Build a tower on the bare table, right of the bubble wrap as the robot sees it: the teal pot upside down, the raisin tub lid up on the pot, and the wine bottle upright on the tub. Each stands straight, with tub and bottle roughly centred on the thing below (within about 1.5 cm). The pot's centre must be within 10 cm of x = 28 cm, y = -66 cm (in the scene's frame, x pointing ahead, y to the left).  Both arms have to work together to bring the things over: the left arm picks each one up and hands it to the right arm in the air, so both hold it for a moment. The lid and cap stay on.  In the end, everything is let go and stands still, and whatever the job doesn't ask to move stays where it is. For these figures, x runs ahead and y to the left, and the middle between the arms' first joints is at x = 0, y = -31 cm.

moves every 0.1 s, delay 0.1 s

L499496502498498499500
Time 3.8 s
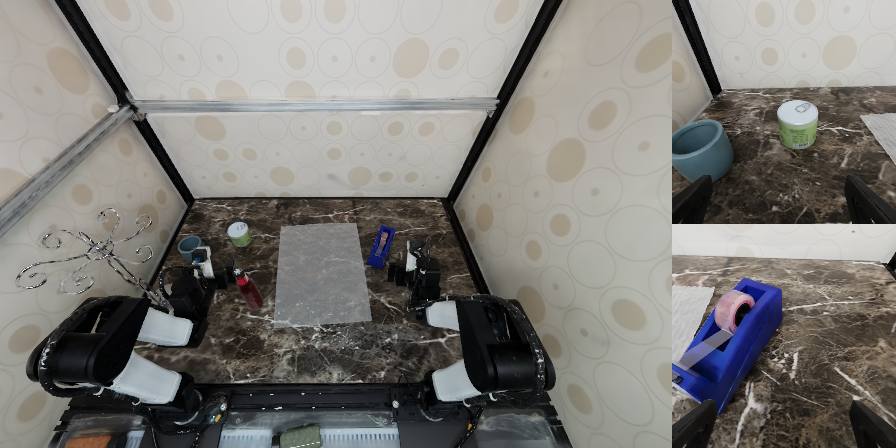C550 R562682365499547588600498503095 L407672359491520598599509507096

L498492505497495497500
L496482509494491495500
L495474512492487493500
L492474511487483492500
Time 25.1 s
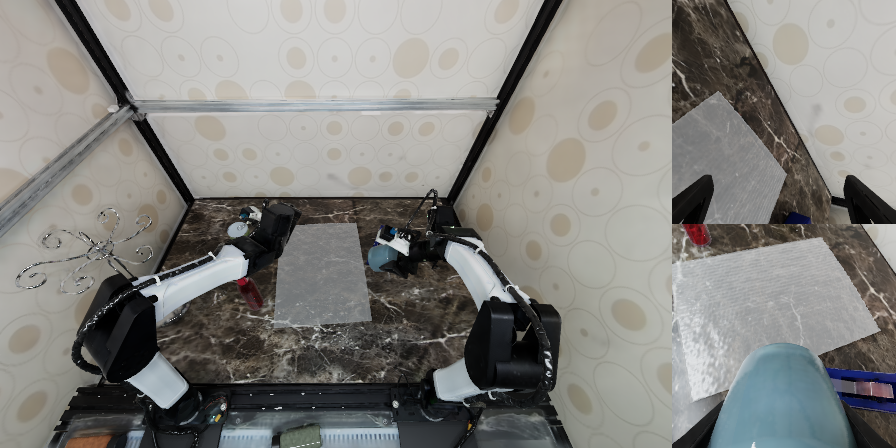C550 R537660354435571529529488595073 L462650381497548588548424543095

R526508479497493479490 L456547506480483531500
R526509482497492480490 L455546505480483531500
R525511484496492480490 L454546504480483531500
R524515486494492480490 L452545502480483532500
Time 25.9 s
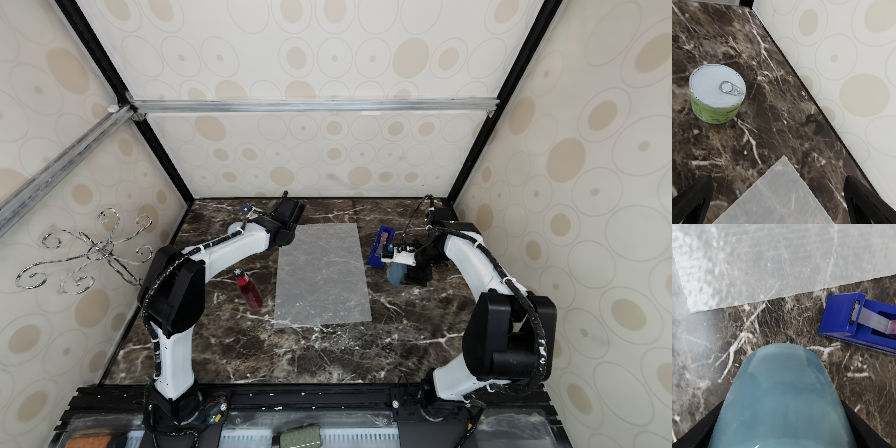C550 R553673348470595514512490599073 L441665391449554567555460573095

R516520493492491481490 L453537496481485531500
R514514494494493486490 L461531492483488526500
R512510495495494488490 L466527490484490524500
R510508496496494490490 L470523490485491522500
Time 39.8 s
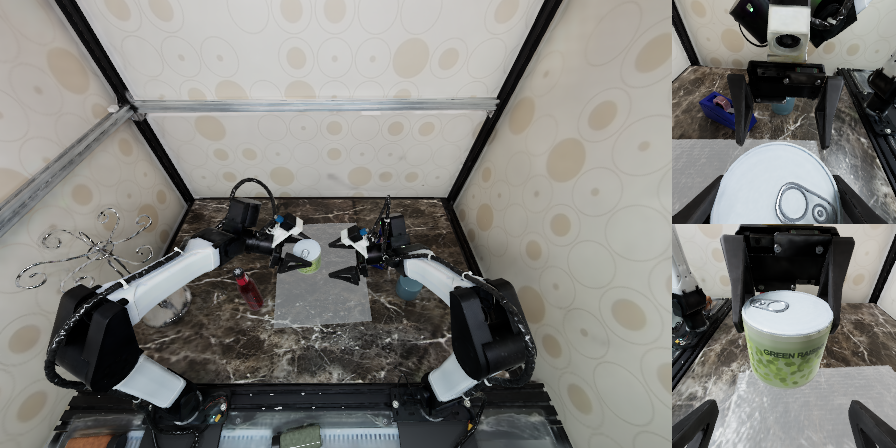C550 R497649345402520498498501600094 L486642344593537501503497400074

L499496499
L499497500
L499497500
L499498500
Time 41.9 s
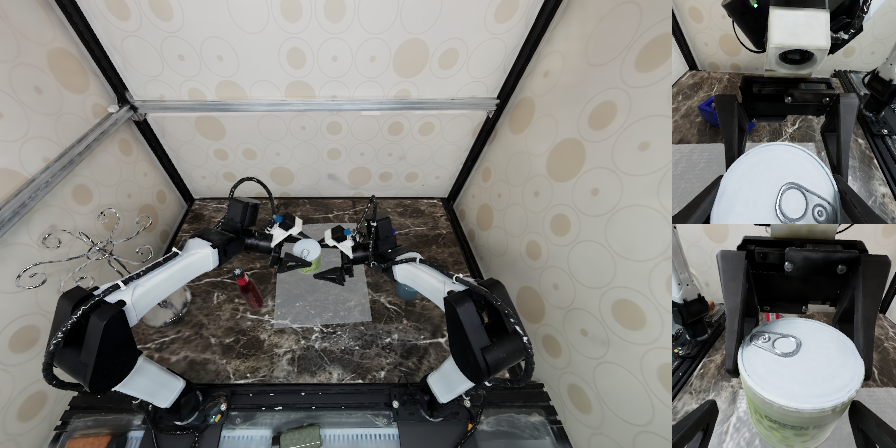C550 R485646343402519496495499600094 L486641344593536501502498400074

R488507508499504499500
R489506508499504499500
R489506507499503499500
R489506507500503499500
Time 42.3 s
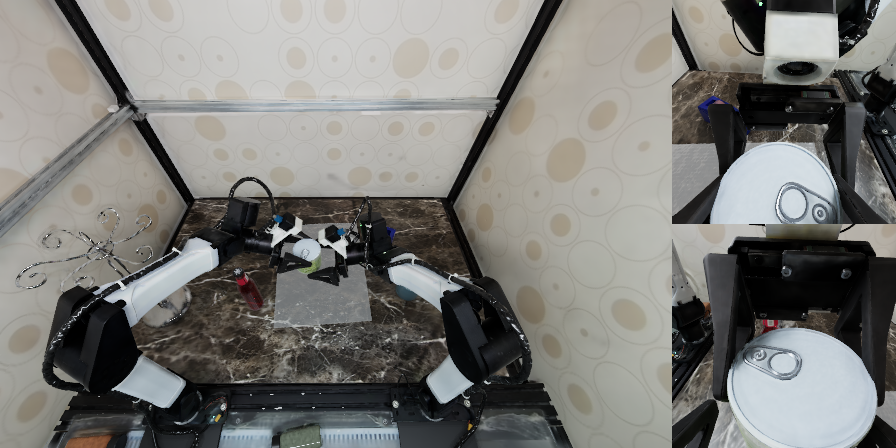C550 R482646343402519496496499600094 L486641344593536501502498400074

R491506507500503499500
R494506507500503499500
R496506507500503499500
R497506507
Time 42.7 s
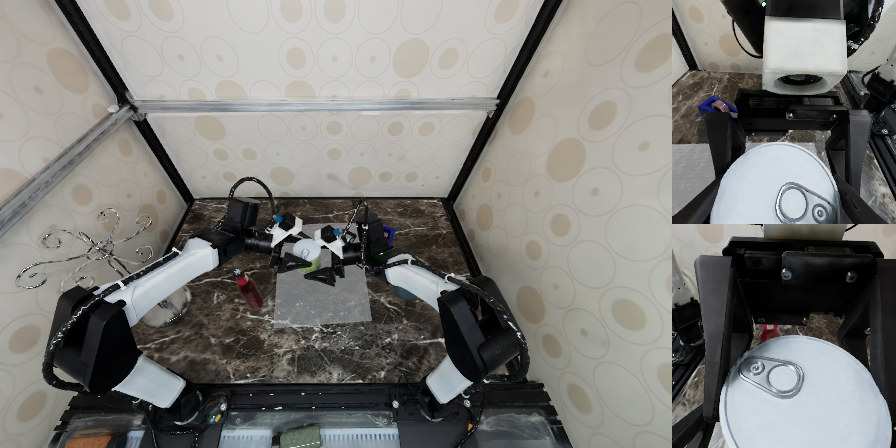C550 R480646343402520497497499600094 L486641344593536501502498400074

R497506507
R497506506
R498506506
R498506505
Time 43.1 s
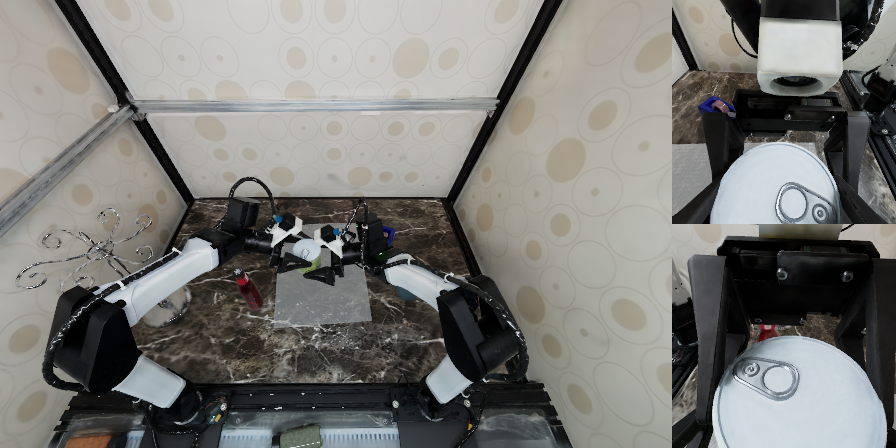C550 R480647344402520498498499600094 L486641344593536501502498400074

R499503503
R499501502
hold
hold
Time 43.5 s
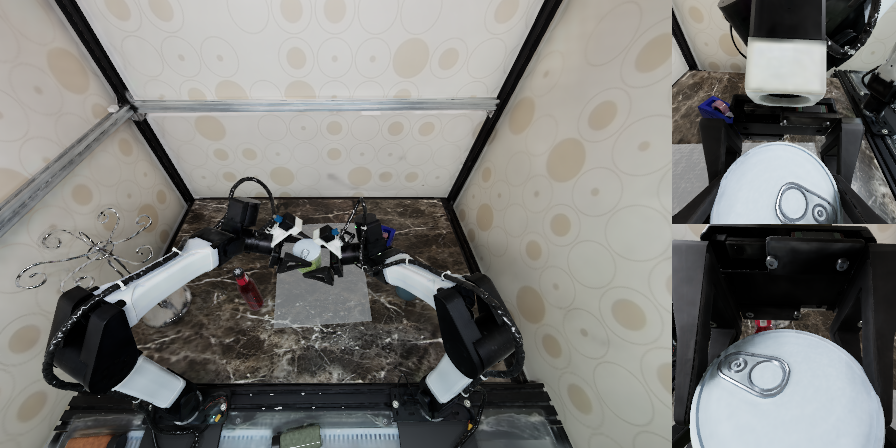C550 R480648345402521499499499600094 L486641344593536501502498400074

hold
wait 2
R500500500500499500493
R500500500500499500493
R500500499500499500486
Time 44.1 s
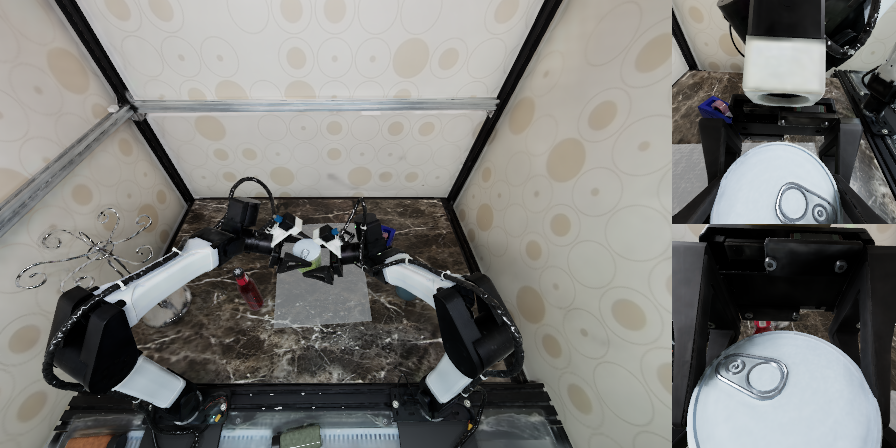C550 R480647345402520499499499600088 L486641344593536501502498400074

R501501498499499499486
R501501498499499499486
R501501498499500500486
R501500499500500500486
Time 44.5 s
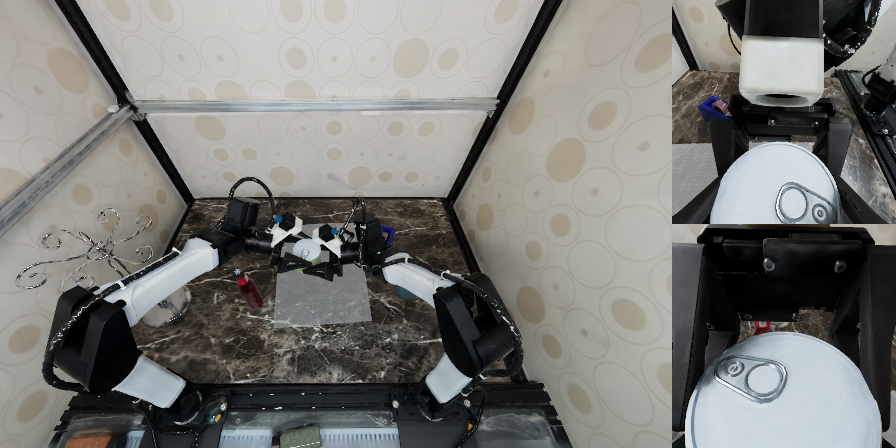C550 R479648345402521499499500600074 L486641344593537501502499400074

R501500499500500500493
R501500499500500500493 L500500499500500500522
R501500499500500500493 L500500500500500500522
L500500499499500500516
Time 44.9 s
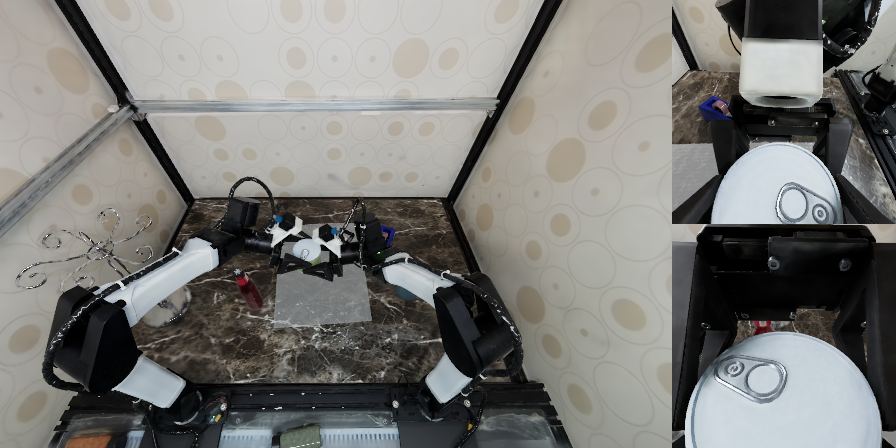C550 R480648345402521499499501600074 L486640344593536501502499400094

hold
R509498500 L493498499
R518498500 L486496499
R531499499501501501490 L476492498499499500500
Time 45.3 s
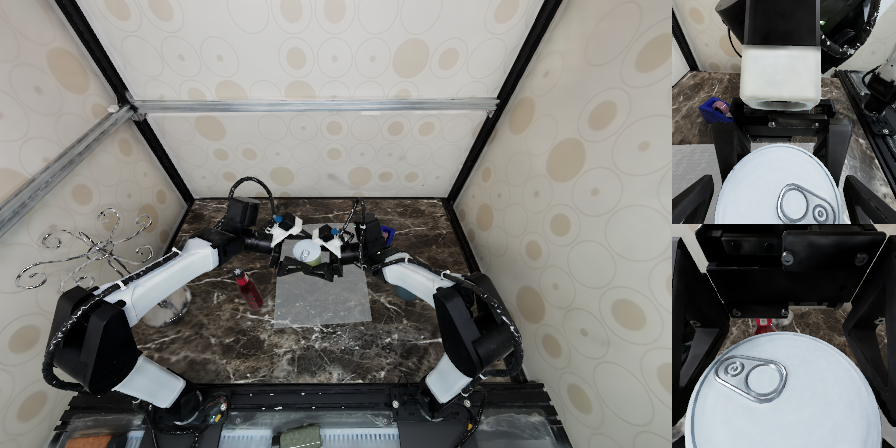C550 R480649345402522499499501600074 L485640344593536501502499400094

R542497499501502502490 L467488498499498500500
R539493496502502503490 L470488496500498500500
R538491494504504503490 L473490493499495502500
R539494493504507503490 L475494490499493504500
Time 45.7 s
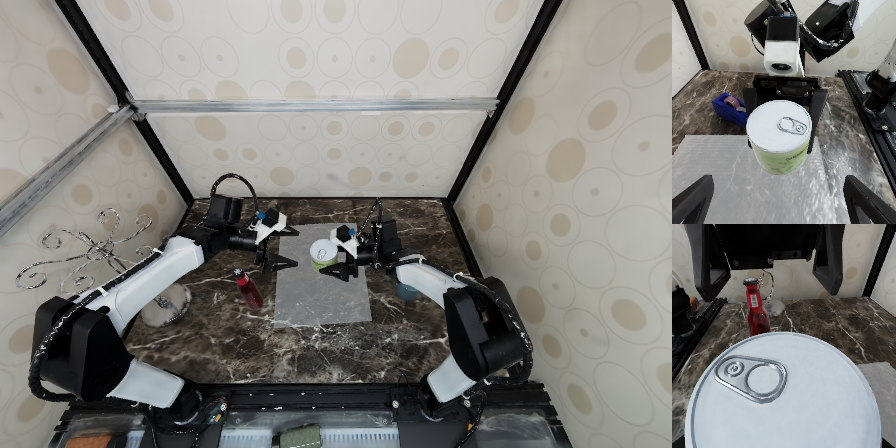C550 R493651347403523505506502600074 L476636345593536506506501400094

R543497495503510503490 L473497489498490506500
R531495497503507503490 L479505493497491506500
R529493499505508503490 L478511494495488507500
R532494500506510502490 L477515495494486508500
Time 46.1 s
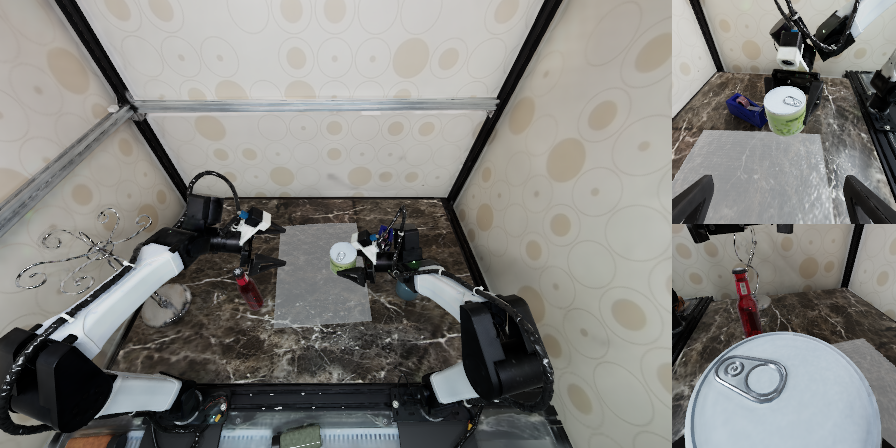C550 R505653347404523516517503598074 L470631342592536513512505401094

R536496499506512502490 L474515495494484509500
R541496502506515502490 L471511495495482509500
R540498503506517502490 L469512496495481509500
R536498503505516501490 L471516497493482508500
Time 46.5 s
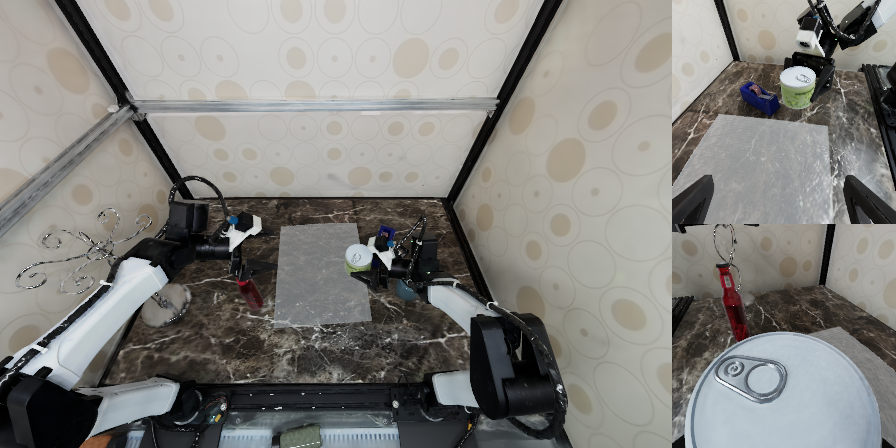C550 R518655347408522532533501594074 L462630339587542527527508404094

R537498505505517501490 L469517497493481508500
R540498506506518500490 L467518496492480508500
R536499505505517500490 L469518496492481508500
R537501505505518500490 L467518495492481507500
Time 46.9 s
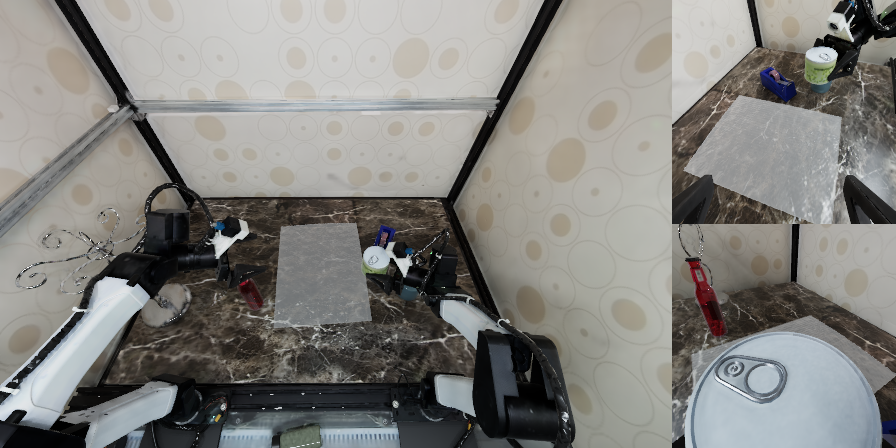C550 R529658347414521546547500588074 L455631337580546539539510409094

R539501505505519500490 L465520494491480507500
R535500505504517500490 L468522494491482506500
R537501505504518500490 L467525490490481507500
R537502505505519500490 L467528487488481506500
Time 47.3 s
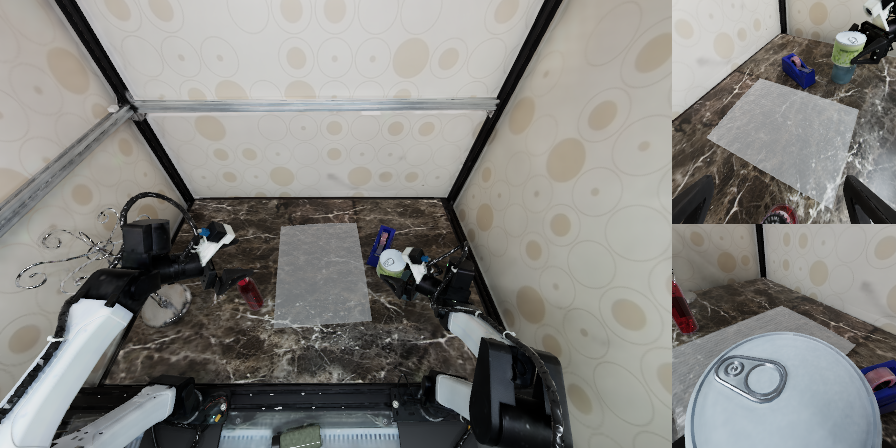C550 R542661348425521563564499577074 L445632334569550552554511417094

R534503504504517500490 L469528488488482506500
R530504504504516500490 L473529487487485505500
R525501505504514499490 L478531487486487504500
R523504504503513499490 L480532486486489503500
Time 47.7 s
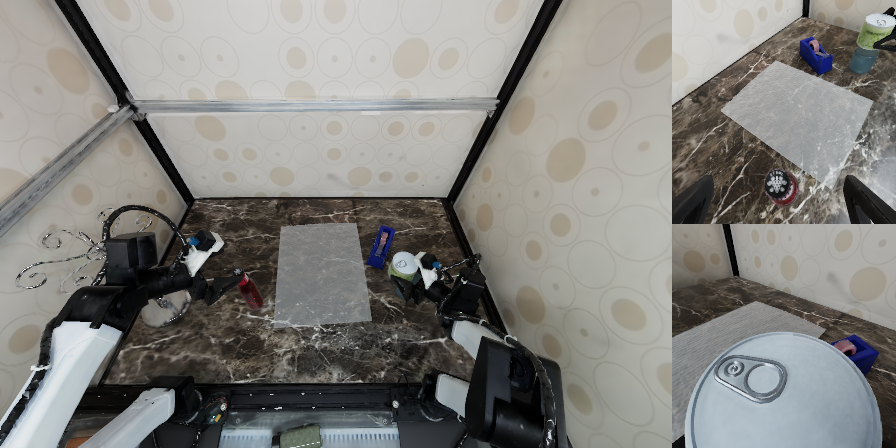C550 R552665348436520574576499566074 L437636330560556558565509424094

R520505504502511500490 L483529487487490502500
R517504504502509500490 L486524489489492502500
R514503504501508500490 L488522491490493502500
R512502503502507500490 L489521493490494501500
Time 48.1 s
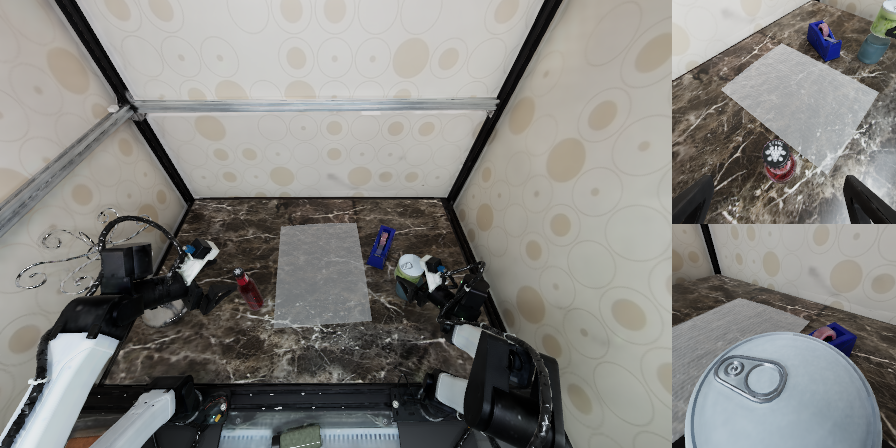C550 R556667348442521579580499560074 L434639327556559558569506428094

R511502503502507500490 L489521493490494501500
R511505502501507500490 L489520493490495501500
R510504503501507500490 L490519492491495501500
R510502503501506500490 L491518493492496501500
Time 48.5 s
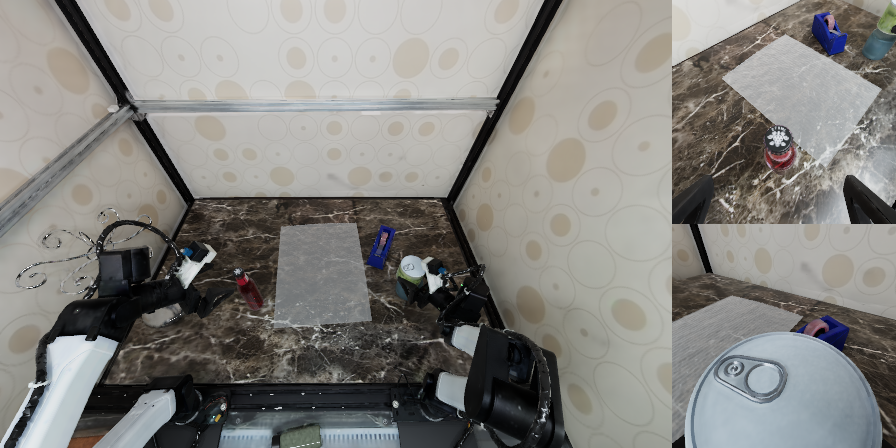C550 R558670348445522581583500556074 L432642325553562558572503430094

R509499503502505500490 L494516494493497501500
R507497503502504500490 L496514496494498501500
R506497502502503500490 L497513497494499501500
R505497501502503500490 L497513497494498501500
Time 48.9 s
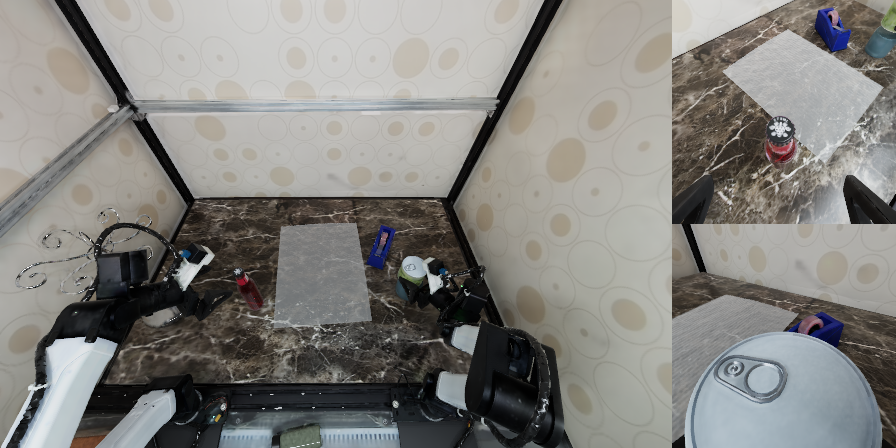C550 R559671348447522582584500554074 L431643324552563557573502432094

R504497501502503500490 L497513497494498501500
R504497501502503500490 L497511498495498501500
R504497502 L497508499496499501500
R503497502 L498504500
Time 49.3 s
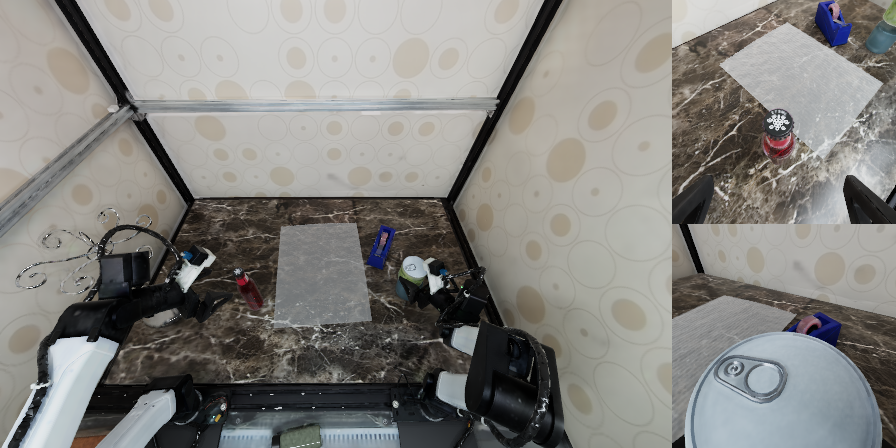C550 R560670349449521583585500552074 L430645324552565555574499432094

R502499501 L499502500
hold
hold
hold
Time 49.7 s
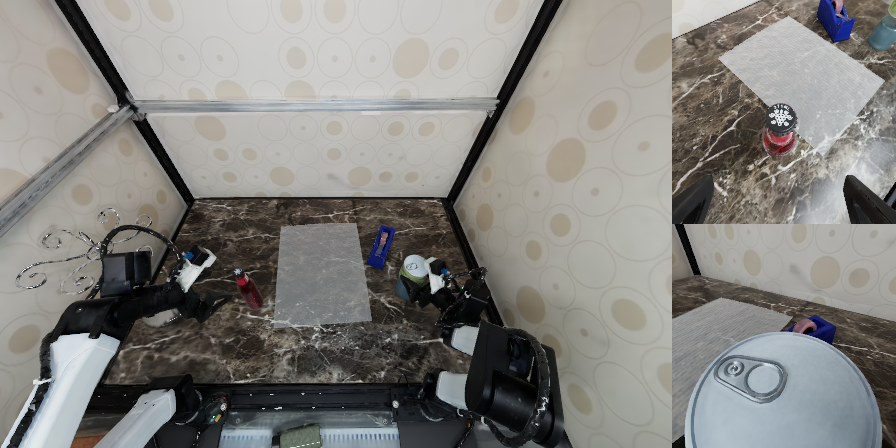C550 R561670349450520584586499551074 L430646324551567554574498433094

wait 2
R500505500 L504502504501500500493
R501509499 L507506508501500500493
R502513499 L512513514501500500486
R503511499 L514516520501499499486
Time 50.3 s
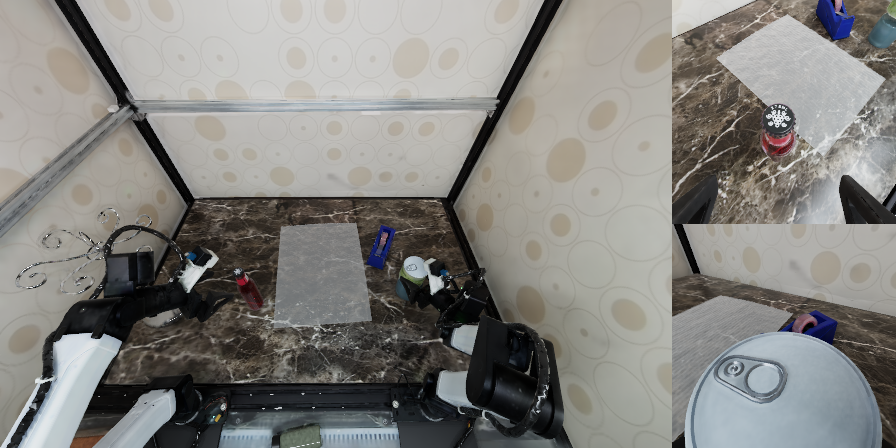C550 R561673348450522584586502551074 L432649324551567553573499431083

R501505501503499499490 L510511519502498499486
R500501501504498498490 L508507520503496499486
R499498501504497498490 L508505520503496499490
R499499500503497498490 L509505519503497499500
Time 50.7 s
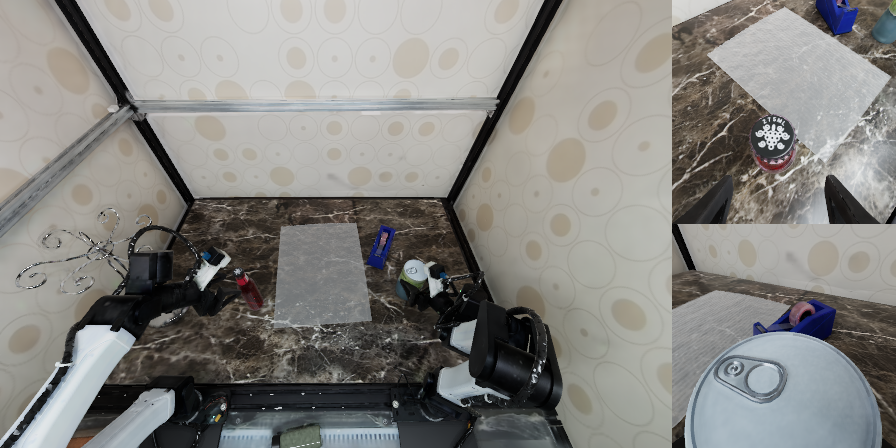C550 R562676349451522584587502550074 L435653327551568552573498431065

R498500499503497499490 L508506517503497499500
R497500499503497499490 L504503514502497499500
R497501499502497499490 L504501512503498499500
R497502498 L504501512502498499500
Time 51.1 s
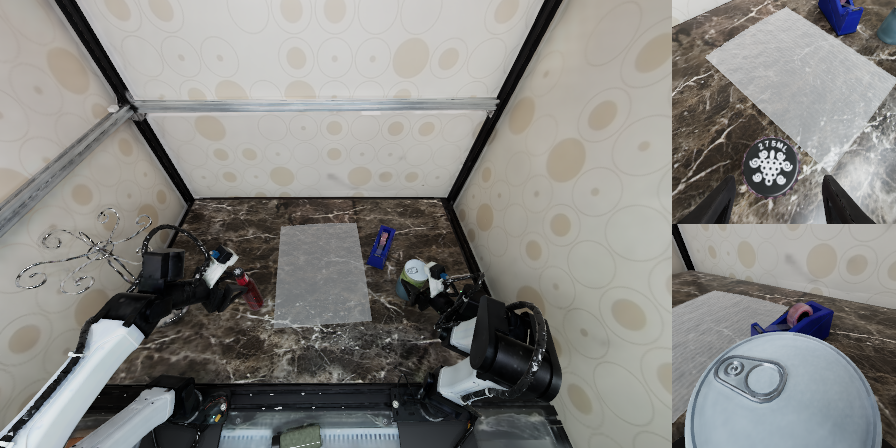C550 R563676349451521585587500550074 L437656331550568553573499432063

R497503498 L506502511502498498500
R497503497 L506504510
R497504497 L506504510
R497505497 L505502509
